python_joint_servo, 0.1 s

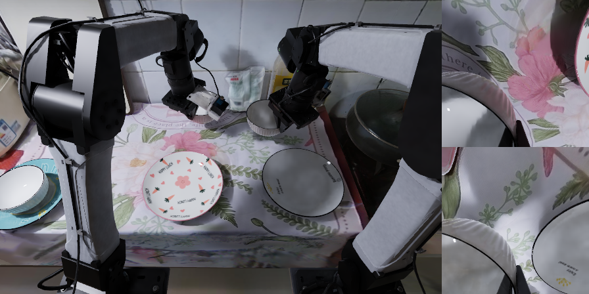R joints 14 100 78 -59 -4 69, 344 -136 100, 14 10 -98, -81 -56 -17, 5. L joints -17 117 100 -66 2 103, 400 102 92, 10 -7 -99, -86 50 -12, 5. Camera -88 14 544, 64 1 -77, 0 -100 -1
right.servo_j([0.237, 1.745, 1.368, -1.026, -0.062, 1.202])
right.gripper.move(0.005)
left.servo_j([-0.290, 2.047, 1.747, -1.156, 0.039, 1.797])
left.gripper.move(0.005)

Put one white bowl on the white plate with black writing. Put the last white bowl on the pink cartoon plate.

right.servo_j([0.204, 1.594, 1.243, -1.068, -0.070, 1.167])
right.gripper.move(0.001)
left.servo_j([-0.313, 1.841, 1.556, -1.117, 0.034, 1.766])
left.gripper.move(0.000)
